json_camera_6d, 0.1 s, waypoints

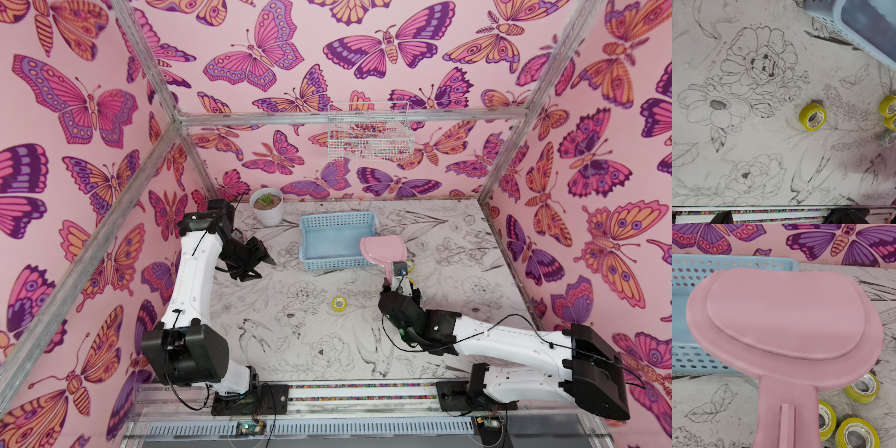R 160 162 797, -6 -45 89, 99 -10 2, 33. L -194 122 766, 43 45 78, 74 -67 -2, 51. Camera 895, -1 -64 -77
{"right": {"position": [0.160, 0.162, 0.797], "rotation": [-0.082, -0.888, -0.453, 0.995, -0.101, 0.020], "gripper": 0.033}, "left": {"position": [-0.194, 0.122, 0.766], "rotation": [-0.517, -0.585, 0.625, 0.741, -0.672, -0.017], "gripper": 0.051}}

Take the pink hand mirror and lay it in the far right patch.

{"right": {"position": [0.212, 0.159, 0.793], "rotation": [-0.018, -0.889, -0.457, 0.992, 0.043, -0.123], "gripper": 0.028}, "left": {"position": [-0.191, 0.121, 0.764], "rotation": [-0.499, -0.594, 0.631, 0.740, -0.671, -0.045], "gripper": 0.052}}
